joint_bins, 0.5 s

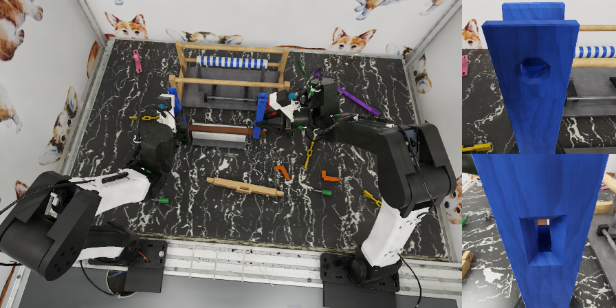R joints 22 116 65 11 -66 -37, 376 -21 116, 2 97 -26, 100 -2 -1, 22. L joints -24 82 21 45 -19 -8, 370 214 133, 96 -3 -27, -3 -100 2, 20. Camera -33 35 801, 40 3 -92, 8 -100 1

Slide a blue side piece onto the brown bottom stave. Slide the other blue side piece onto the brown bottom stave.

133 130 131 133 131 133 0 120 130 131 126 121 125 0
